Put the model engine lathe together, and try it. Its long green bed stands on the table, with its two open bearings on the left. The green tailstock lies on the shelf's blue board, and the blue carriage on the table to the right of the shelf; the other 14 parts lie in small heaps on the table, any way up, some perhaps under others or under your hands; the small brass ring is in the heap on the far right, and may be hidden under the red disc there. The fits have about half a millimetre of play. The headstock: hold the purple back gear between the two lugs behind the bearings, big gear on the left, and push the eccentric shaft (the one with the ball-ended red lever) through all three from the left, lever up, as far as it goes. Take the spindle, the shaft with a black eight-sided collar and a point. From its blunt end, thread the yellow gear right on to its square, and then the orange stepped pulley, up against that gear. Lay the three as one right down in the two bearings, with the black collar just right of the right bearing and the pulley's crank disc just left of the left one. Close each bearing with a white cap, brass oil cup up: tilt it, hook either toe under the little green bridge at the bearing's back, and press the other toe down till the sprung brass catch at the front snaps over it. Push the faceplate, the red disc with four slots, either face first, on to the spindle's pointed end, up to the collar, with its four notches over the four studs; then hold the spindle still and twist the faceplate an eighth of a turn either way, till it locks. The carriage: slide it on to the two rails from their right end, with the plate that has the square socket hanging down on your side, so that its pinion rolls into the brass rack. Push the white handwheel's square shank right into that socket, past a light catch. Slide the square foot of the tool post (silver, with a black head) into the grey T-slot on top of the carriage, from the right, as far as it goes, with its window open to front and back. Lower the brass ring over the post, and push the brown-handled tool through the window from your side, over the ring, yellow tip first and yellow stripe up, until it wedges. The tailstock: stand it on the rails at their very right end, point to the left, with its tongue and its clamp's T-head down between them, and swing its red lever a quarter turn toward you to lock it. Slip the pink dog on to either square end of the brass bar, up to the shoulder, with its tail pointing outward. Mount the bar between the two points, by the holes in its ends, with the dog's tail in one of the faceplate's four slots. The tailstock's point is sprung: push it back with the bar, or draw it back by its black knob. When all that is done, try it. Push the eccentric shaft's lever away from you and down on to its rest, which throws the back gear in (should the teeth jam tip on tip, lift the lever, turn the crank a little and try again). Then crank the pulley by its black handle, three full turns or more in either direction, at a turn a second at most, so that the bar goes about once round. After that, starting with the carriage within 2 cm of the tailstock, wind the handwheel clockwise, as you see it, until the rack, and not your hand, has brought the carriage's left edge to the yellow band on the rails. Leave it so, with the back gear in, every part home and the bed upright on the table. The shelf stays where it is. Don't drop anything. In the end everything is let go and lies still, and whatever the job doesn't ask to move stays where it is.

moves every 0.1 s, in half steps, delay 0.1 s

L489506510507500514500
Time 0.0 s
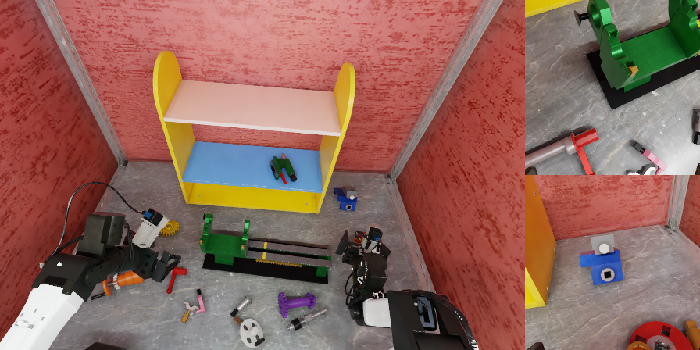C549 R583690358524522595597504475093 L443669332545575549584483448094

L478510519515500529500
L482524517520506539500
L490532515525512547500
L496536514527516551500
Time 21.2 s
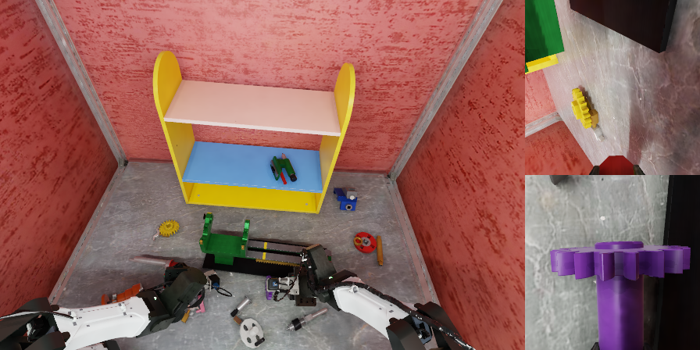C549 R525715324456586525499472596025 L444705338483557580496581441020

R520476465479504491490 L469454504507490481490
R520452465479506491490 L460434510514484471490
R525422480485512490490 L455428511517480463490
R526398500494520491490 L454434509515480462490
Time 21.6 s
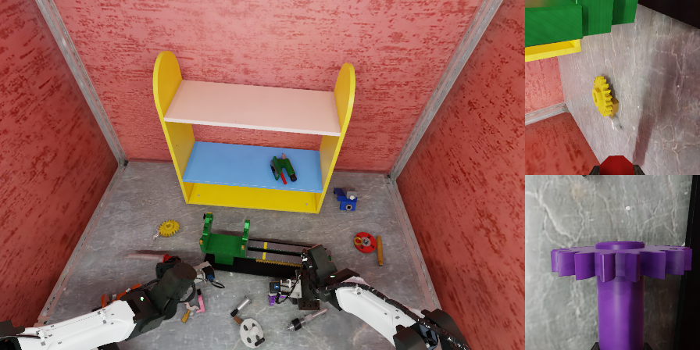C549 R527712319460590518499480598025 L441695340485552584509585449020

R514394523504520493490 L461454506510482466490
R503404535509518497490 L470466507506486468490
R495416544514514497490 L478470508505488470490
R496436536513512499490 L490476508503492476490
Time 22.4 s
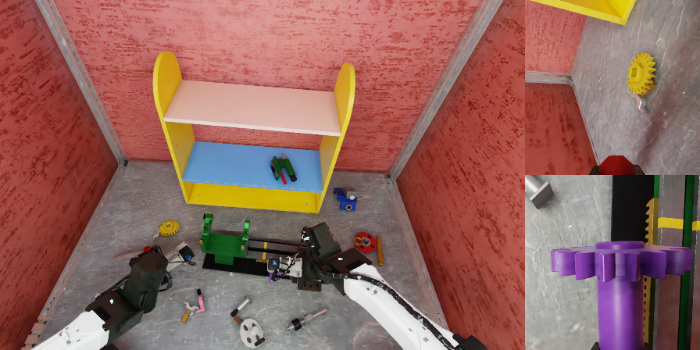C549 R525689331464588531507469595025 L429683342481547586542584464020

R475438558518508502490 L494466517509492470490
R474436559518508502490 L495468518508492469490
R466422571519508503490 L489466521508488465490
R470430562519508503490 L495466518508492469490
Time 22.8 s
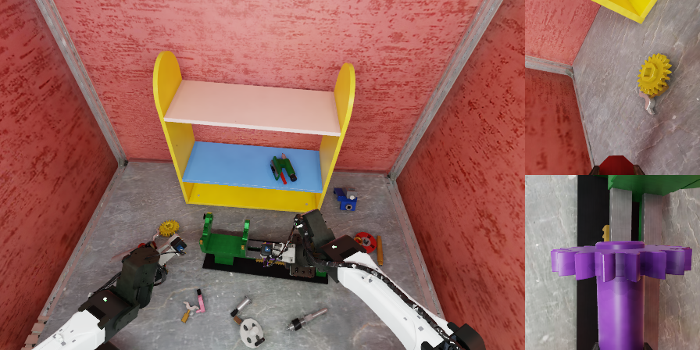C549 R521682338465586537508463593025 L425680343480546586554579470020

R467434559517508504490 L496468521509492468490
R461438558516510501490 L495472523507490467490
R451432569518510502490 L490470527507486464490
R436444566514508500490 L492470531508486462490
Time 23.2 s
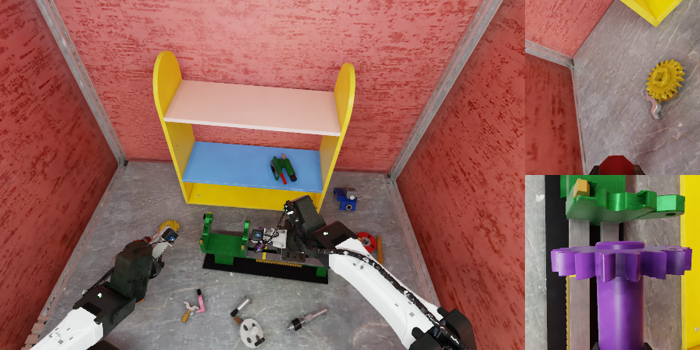C549 R516677345466584542509458591025 L423678345479546586564573476020

R431460560511508498490 L494474532507486459490
R424474556508508495490 L495478530507488459490
R424476551507512493490 L497478534505488458490
R426470552509514494490 L499478535506488457490
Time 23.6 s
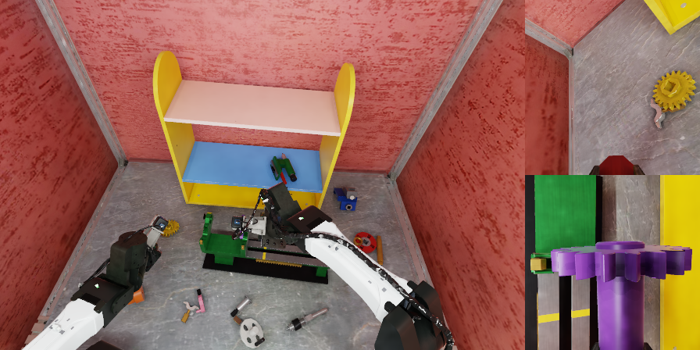C549 R502675353469584544506456589025 L419676349477549584578561486020

R433464549512516493490 L502478534505488458490
R435472549511514498490 L503480533505490458490
R436480552512512500490 L504480534505490458490
R432488554511510502490 L504480534505490458490
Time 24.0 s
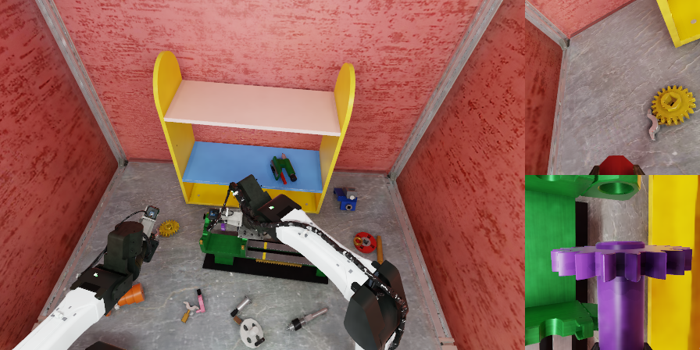C549 R489674359473584547507453588025 L417674353478552583588546494020

R452486545511510502490 L508482529504494467490
R467496533506508502490 L510482533506492461490
R482508524504508500490 L508482539506488454490
R487498520505506503490 L505482544506484447490
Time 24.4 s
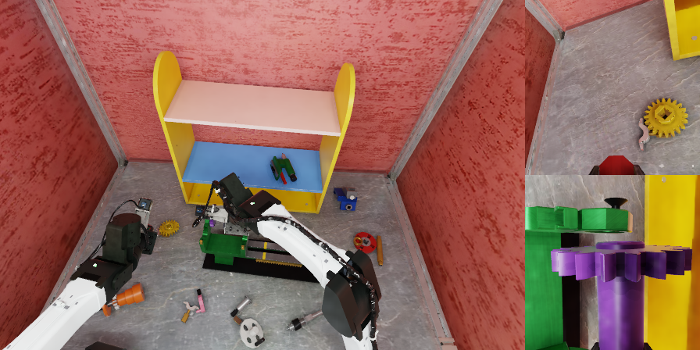C549 R483678363475585547507453588025 L417674357481555581595532501020

R488490519507506504490 L504480545506482442490
R491478518508506505490 L502482542506480442490
R491474518510506506490 L498484539505480441490
R491474518510504506490 L497490534505480441490
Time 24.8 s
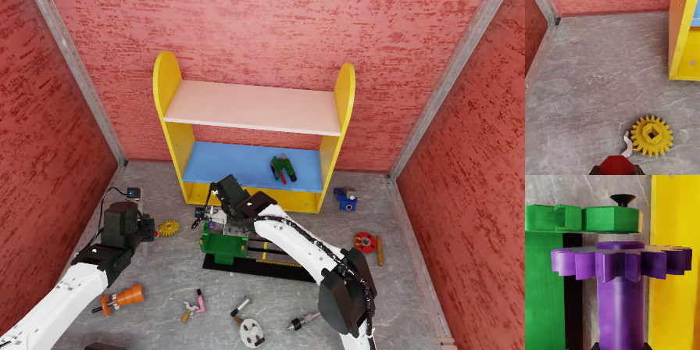C549 R483680363477585547507453588025 L415673362484558580599508514020

R491474518509504508490 L494494532503480440490
R491474518507504507490 L497500527503480440490
R491476513507504507490 L498502525501482439490
R494484510505502503490 L502508523499482438490
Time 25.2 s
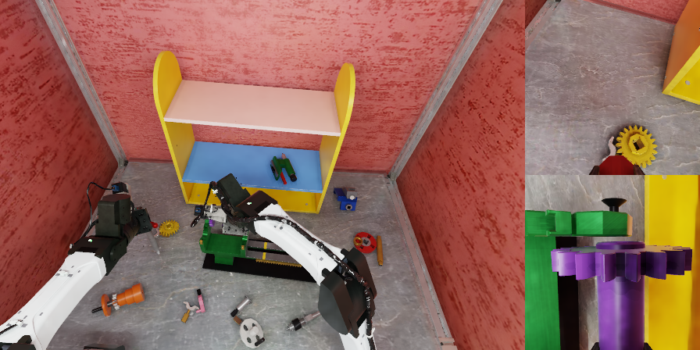C549 R482677365475583550509451587025 L412675365488562577594483528020

R500496504 L504510519497484438490
L508514517494486439490
L510516514492486438490
R501504498 L511516512492486438490
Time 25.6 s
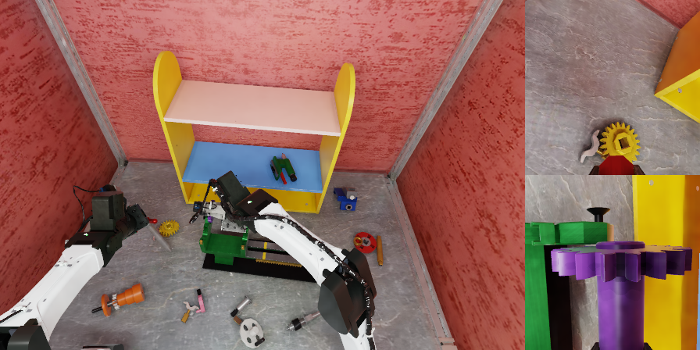C549 R481676366475582551510450586025 L410680366495568573583462541020

R501506498 L514516511491488437490
R501504498 L512512510491488437490
L512508510491486437490
L515504510491486437490
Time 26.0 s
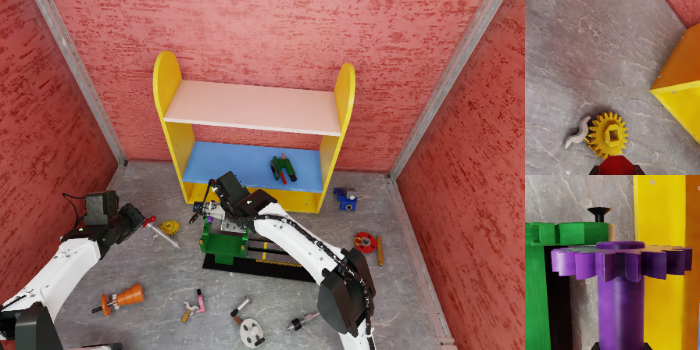C549 R481677366475583551510450586025 L409684366505573569565446553020

L519500512491486437490
R502502497 L522496514492488435490
L525492516493488436490
L531490518493488434490
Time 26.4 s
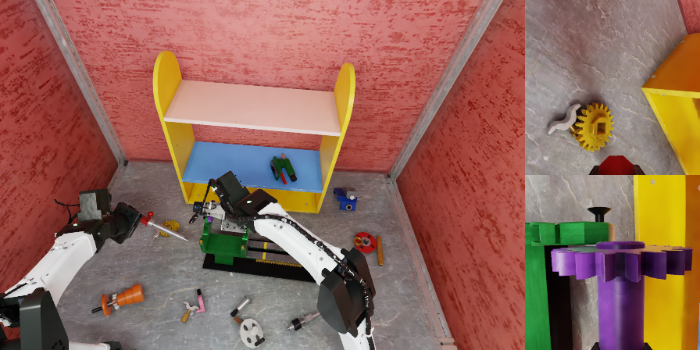C549 R481677366476583551510450586025 L409686367516573566543435562020

L538488519493488434490
L540486523492490435490
L539484525493492441490
L533482523495496452490
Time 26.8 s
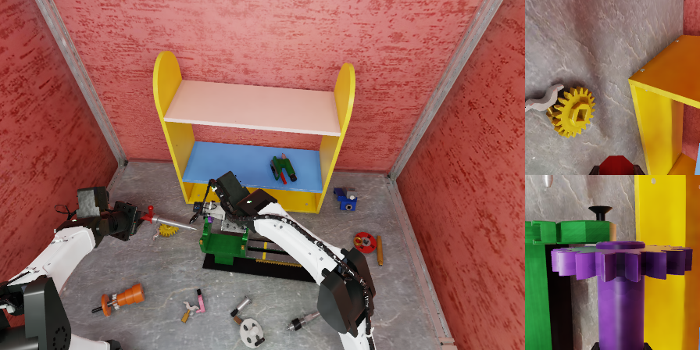C549 R481677366476583550510450586025 L413687370528571564520430569020

L531484515499500464490
L531484511502504475490
L532486509503508481490
L534488510504510483490
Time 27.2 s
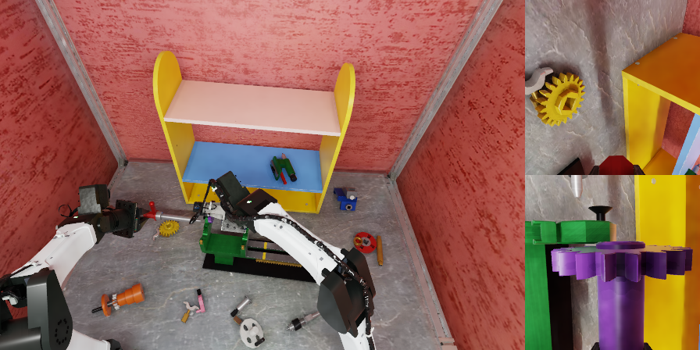C549 R481677366476583550509450586025 L414687371532570564510431572020

L534490510504510486490
L532490509506510487490
L525488509506510487490
L519488507505508489490
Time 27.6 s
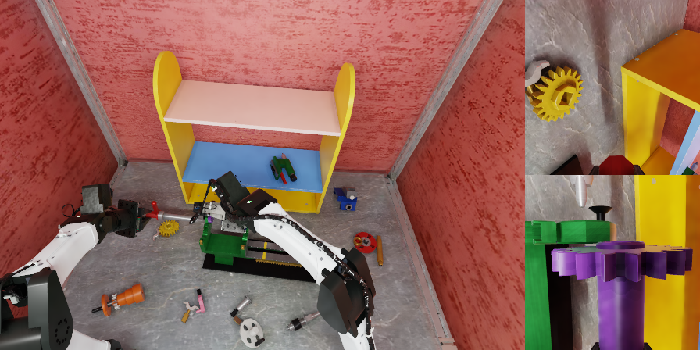C549 R481677366476583550509450586025 L416687371533570564510431571020

L518490505505510489490
L518490505505510489490
L517492506505508489490
L514492504503506492490
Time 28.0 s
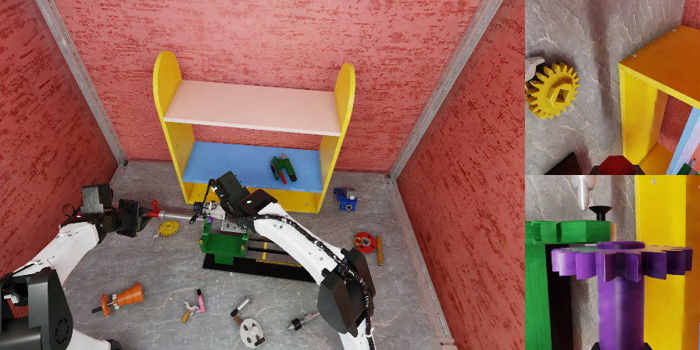C549 R481677366476583550509450586025 L417687371536568563509430571020

L508492503503504495490
L504494500
L502494501
hold
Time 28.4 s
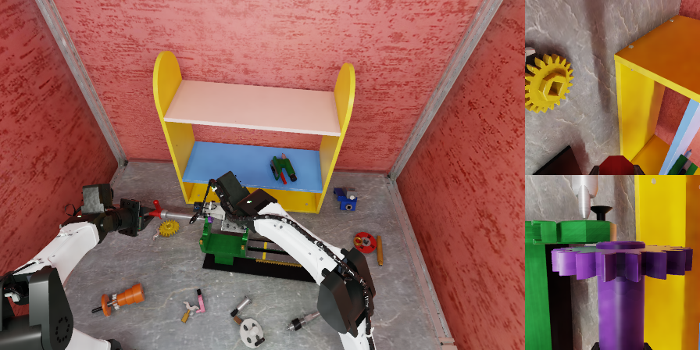C549 R481677366476583550509450586025 L419686372539567563509429570020

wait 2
R504504500502500501490
R506506502
R507508500503500502490
R507498504507500504490
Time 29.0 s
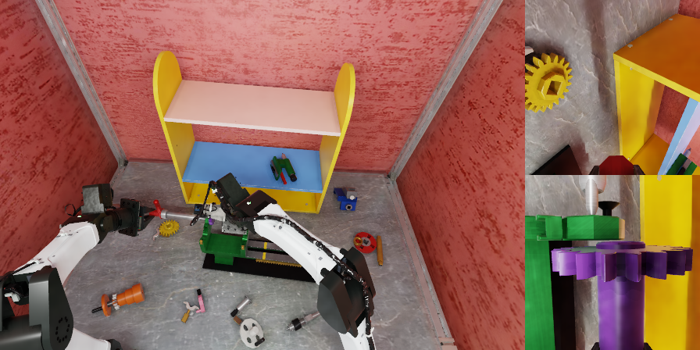C549 R482679365477584549509451587025 L419686372539567563509429570020

R503496507508500505490
R506496506507502504490
R502488504507502504490
R495482504507502504490
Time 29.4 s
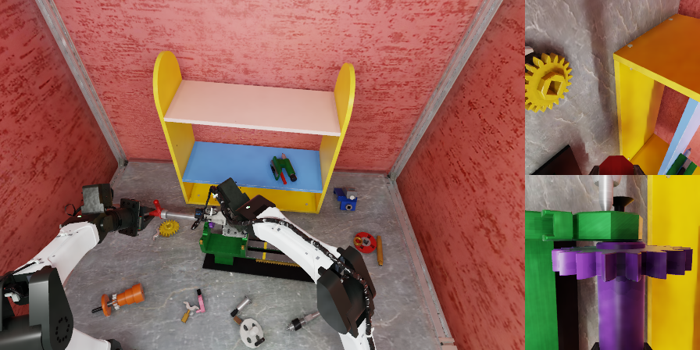C549 R482683365476584549508451587025 L419686372539567563509429570020

R495478504507502504490
R498478503507502504490
R498484503506502506490
R498490503506502506490
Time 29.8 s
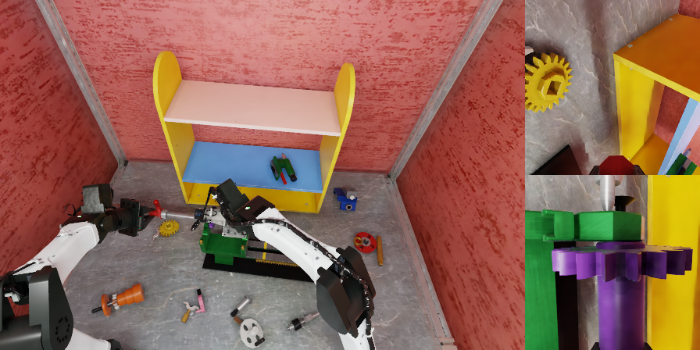C549 R482683365477584550508450587025 L419686372539567563509429570020

R498494503506502506490
R500496504506502506490
R498490506506502506490
R498484506506502506490
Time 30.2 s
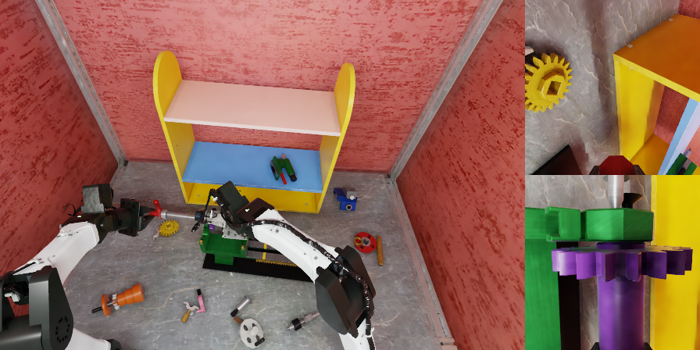C549 R482686365477584550508451587025 L419686372539567563509429570020

R498480506506502506490
R500480504506502506490
R500482504506502506490
R500482504506502506490
R500480504504502505490
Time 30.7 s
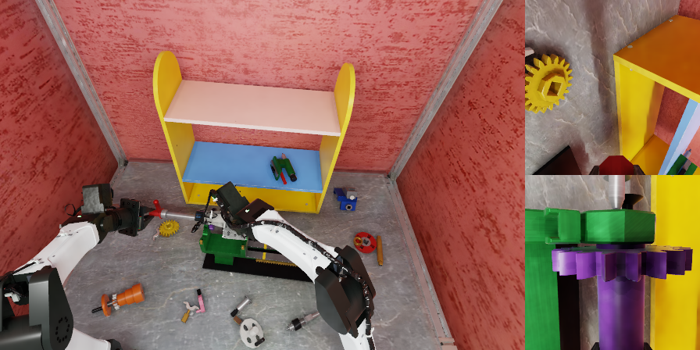C549 R481686365477583550508450586025 L419686372539567564509429570020

R501478503504502505490
R501478503504502505490
R501482503
R498484503
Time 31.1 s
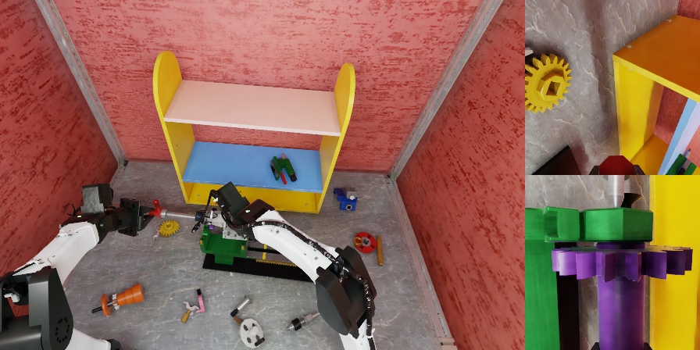C549 R482684365476582551509449586025 L419686372539567564509429569020

R498492503
R499504502
R499510502
R499508502
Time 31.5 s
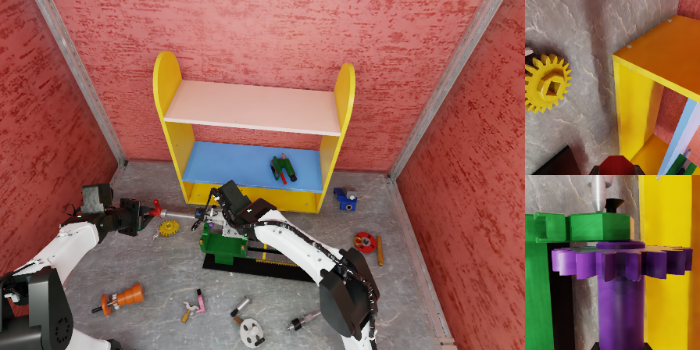C549 R482682366475581553510448585025 L419686372539567564509429569020

R497508501
R497508501
R497508501
R499508502
R499508502
R497508501
R498514499
R498520499
R498524499
R498526499
R499528497
R499528497
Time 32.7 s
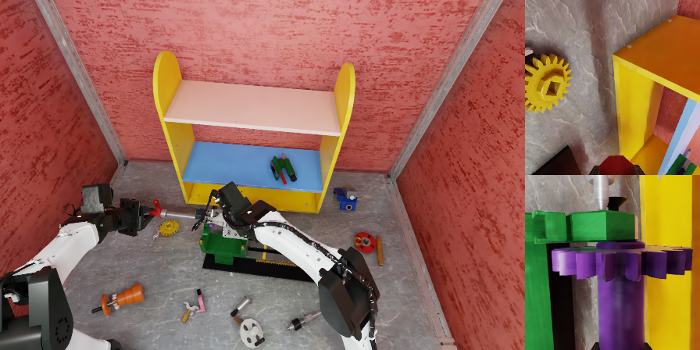C549 R482684366475581553511447584025 L419686372539567564509429569020

R500524496
R500518496
R500516496
R500514496
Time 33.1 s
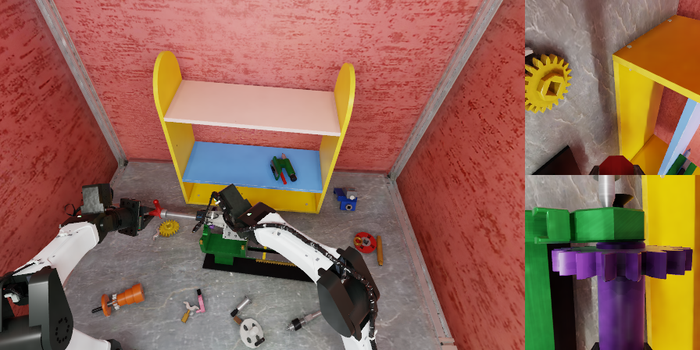C549 R482686366475581554511447584025 L419686372539567564509429569020

R500514496
R500512496
R500510496
R500510496
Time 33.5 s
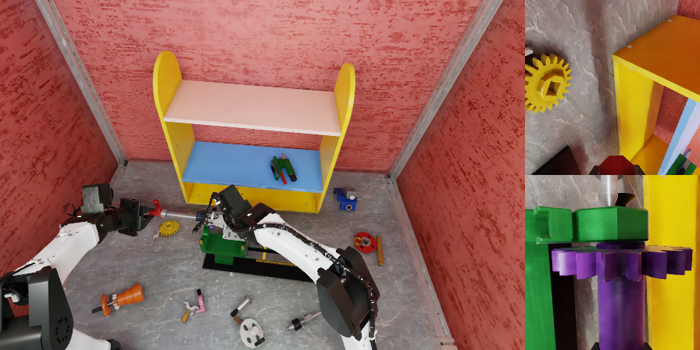C549 R482686366475581553511447584025 L419686372539567564509429569020

R499508497
R501508498
R501506498
R501506498
R501506498
R501506498
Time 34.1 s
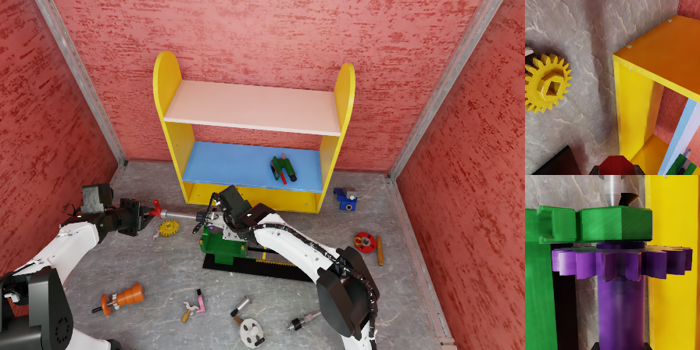C549 R481687366475581553510448585025 L419686372539567564509429569020

hold
hold
hold
L500502500
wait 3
L506502499
L513502499
L518502497
L524502496
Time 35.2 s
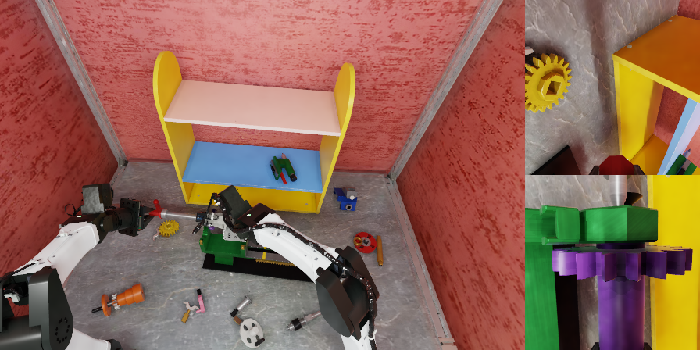C549 R482687365475581552510448585025 L420686372539567564509429570020

L522504495
L519508496
L518512495
L518514495
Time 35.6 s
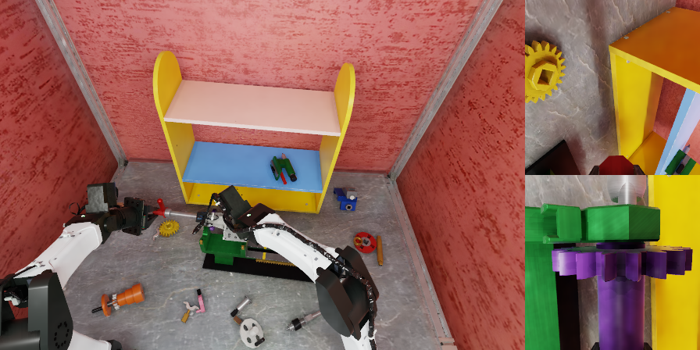C549 R482687365475582552510449585025 L423685372539566564509428569020

L518514495
L520512494
L520514494
L519514493
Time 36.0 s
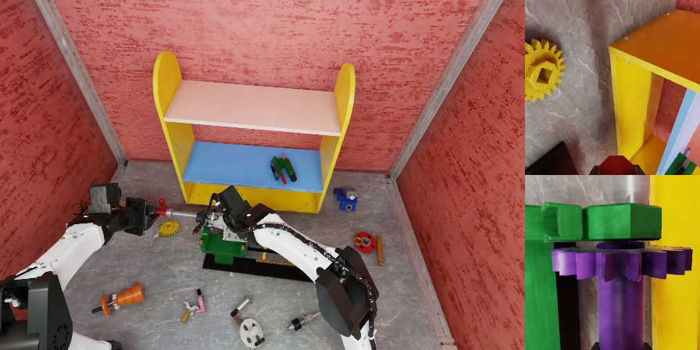C549 R482687365475582552510449585025 L423685372537567564509429570020

L516512494
L512510496
L510508495
L510508495
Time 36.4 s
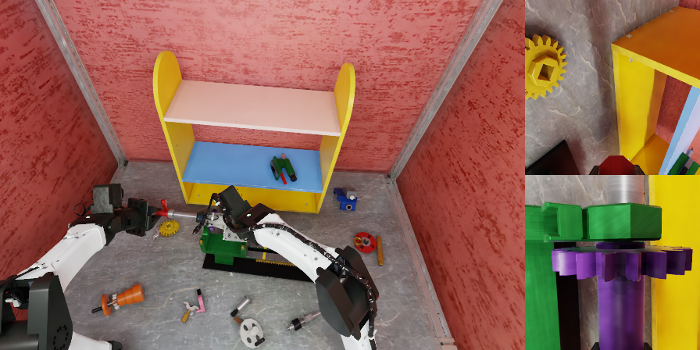C549 R482687365475582552510449585025 L425685371537567564509429570020

L509506497
L506504499
hold
L507500500
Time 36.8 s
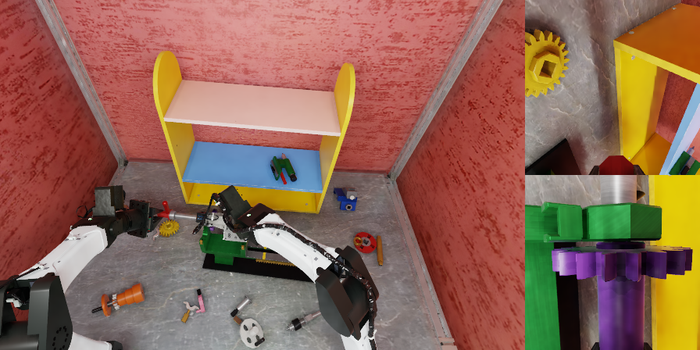C549 R482687365475582552510449585025 L425686371538567564509429570020

L513500499
L516502498
L516502498
L514502497
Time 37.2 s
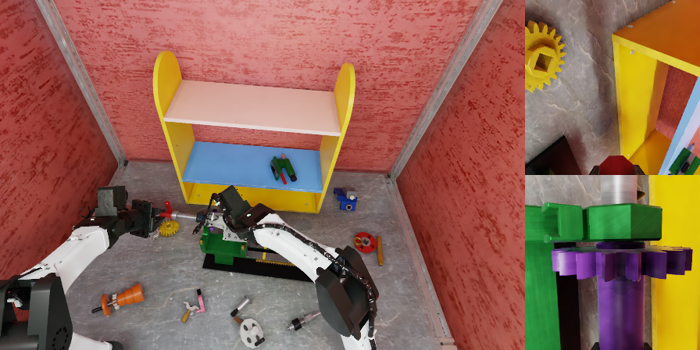C549 R482687365475582552510449585025 L428686371539566564509428569020

L511500498
L507500497
hold
hold
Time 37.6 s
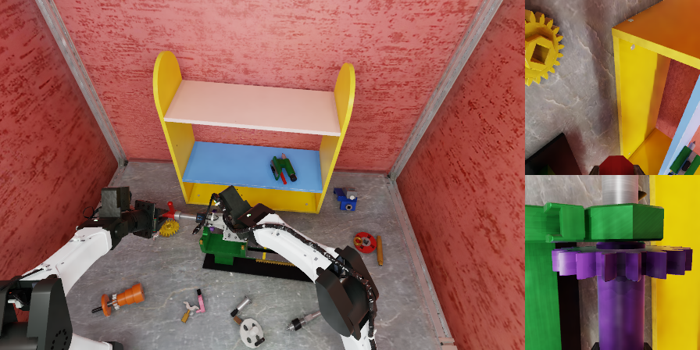C549 R482688365475582552510449585025 L430686371539566564509428569020

hold
hold
hold
hold
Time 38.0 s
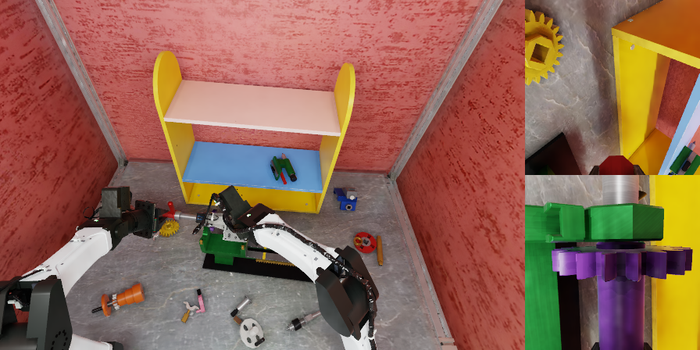C549 R482688365475582552510449585025 L430686371539566564509428569020

hold
L507502500
L516502498
L523502498
L525502497
R502500501 L525502497
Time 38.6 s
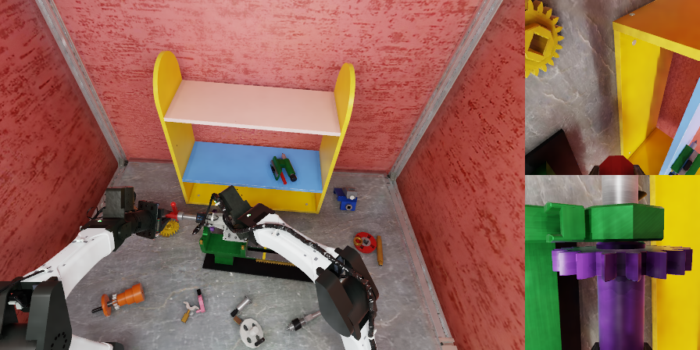C549 R482688365475582552510449585025 L433686370539567563509429570020

R501500503 L526502500
R502502504 L526502500500498500490
R501504506 L526502500
R501504506 L524502499
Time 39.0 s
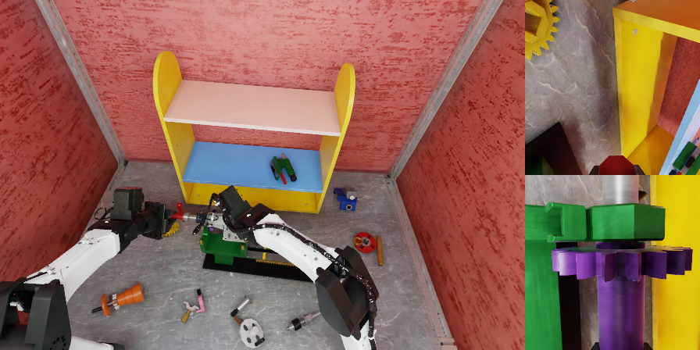C549 R482688365475582552510449585025 L438686370539567563509429570020

R500502504 L523502501
R501502503 L523504501
R501502503 L525504502
R501502503 L526504500
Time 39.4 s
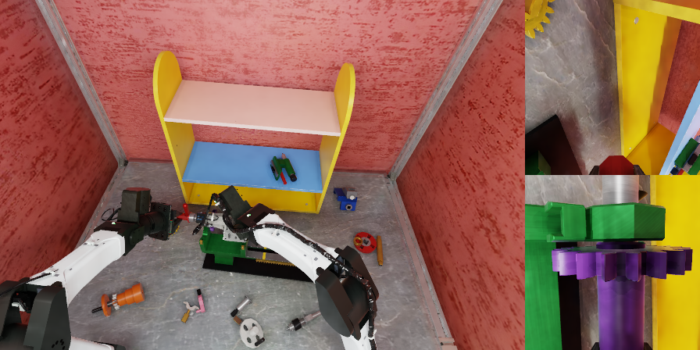C549 R482688365475582552510449585025 L442686369538567563509429570020

L526502500
L526502500501500498490
L525502502
L522502502
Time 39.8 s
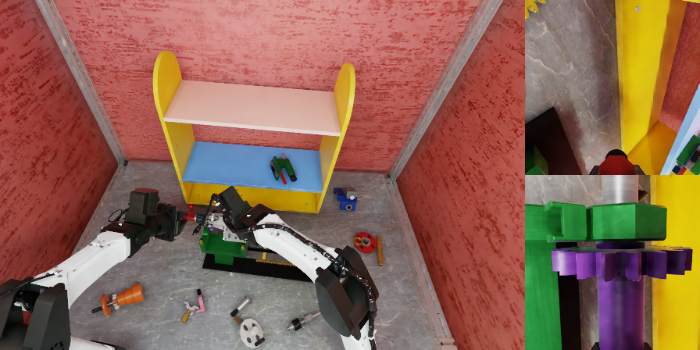C549 R482688365475582552510448585025 L446687369538567564509429570020

L522502502
L521502501
L519502503
L519502503
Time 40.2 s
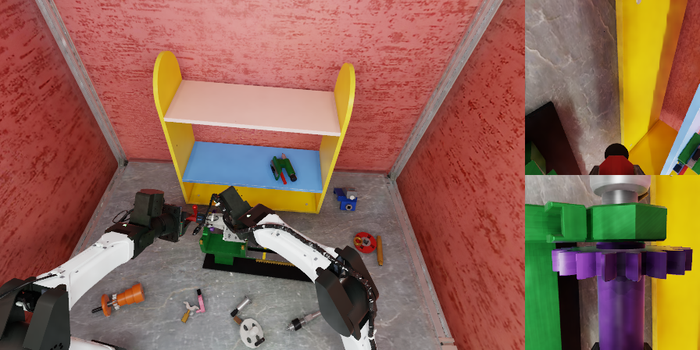C549 R482688365475582552509448585025 L448687368538567564508429570020

L519502503
L522502502
L522502502
L517502504
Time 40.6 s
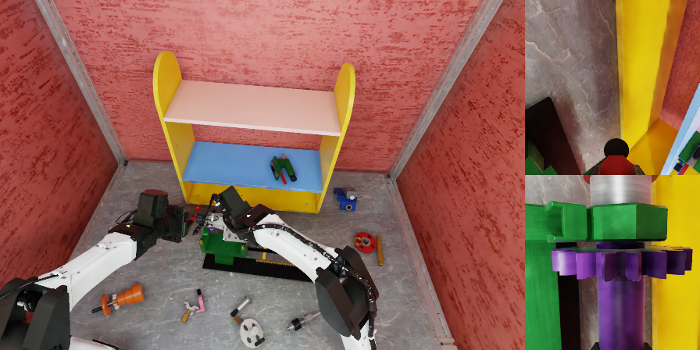C549 R482688365475582552509448585025 L450687368537567564508429570020

L514502504
L514502504
L514502504
L514502504
L514502504
L514502504
L514502504
L514502504
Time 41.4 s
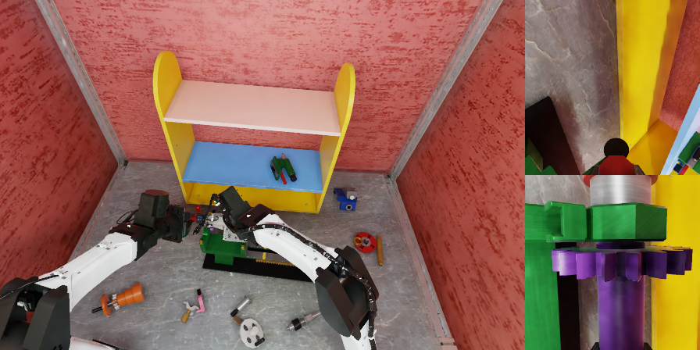C549 R482688365475582552509448585025 L450687368537567564508429570020

L514502504
L514500504
L514502504
L514502504
L507502504
L501502506
L496502507
L496502507
L497502505
L498500506
L497502505
L497502505
L498502506
L497500505
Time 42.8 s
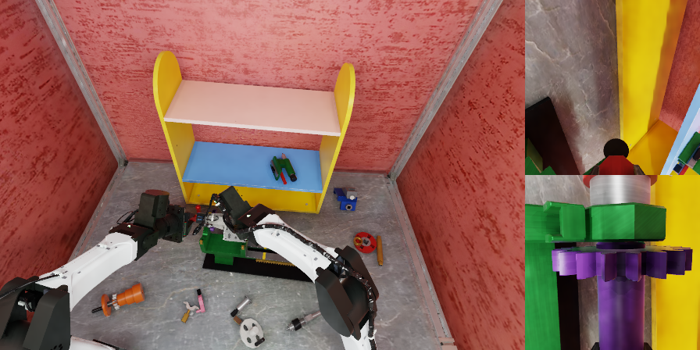C549 R482688365475582552510448585025 L450687368537567564508429570020

hold
hold
hold
hold
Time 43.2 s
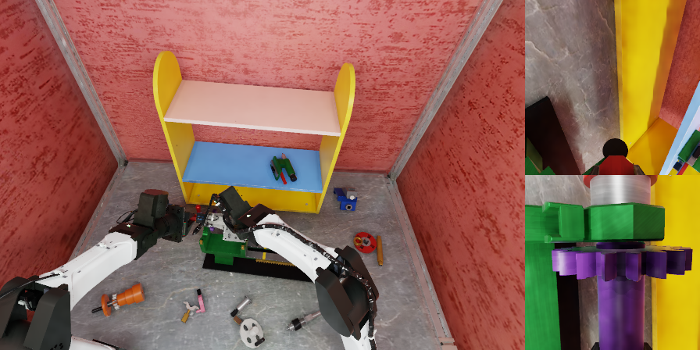C549 R482688365475582552510448585025 L450687368539567564508429570020

hold
hold
hold
R498502499501498498515
R500500500501498498515
